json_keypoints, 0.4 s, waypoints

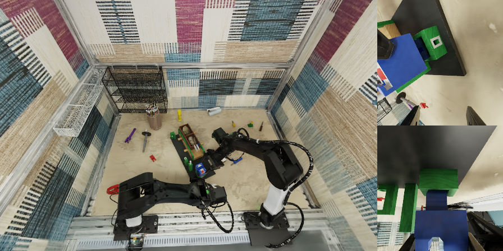R 241 -31 92, -30 66 -69, -90 -43 -2, 52. L 162 29 79, 64 12 -76, -77 10 -63, 50. Camera -111 61 889, 62 -2 -78, -3 -100 0
{"right": {"points": [276.7, -111.1, 174.2, 273.6, -16.2, 92.5, 208.6, -46.7, 91.1]}, "left": {"points": [85.2, 14.6, 170.0, 135.4, 32.2, 56.8, 189.4, 24.8, 101.5]}}

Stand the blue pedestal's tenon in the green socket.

{"right": {"points": [275.3, -112.1, 176.8, 253.6, -26.5, 94.0, 224.6, -39.8, 94.0]}, "left": {"points": [85.2, 14.8, 170.2, 135.5, 32.2, 57.1, 189.2, 24.8, 101.6]}}
